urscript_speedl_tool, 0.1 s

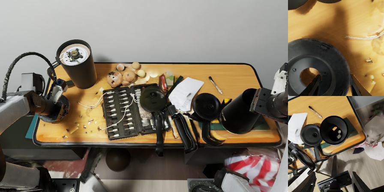R 344 548 269, 15 92 36, 92 0 -40, 59. L -339 783 379, 15 93 33, 92 0 -40, 49. Camera 826, 0 87 49, 100 0 0

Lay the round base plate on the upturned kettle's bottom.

speedl(in_tool([0.000, 0.000, 0.000, 0.00, 0.00, 0.00]), a=5) # right
rq_move(91) # right
speedl(in_tool([0.045, 0.038, -0.206, 0.00, -0.01, -0.12]), a=5) # left
rq_move(138) # left
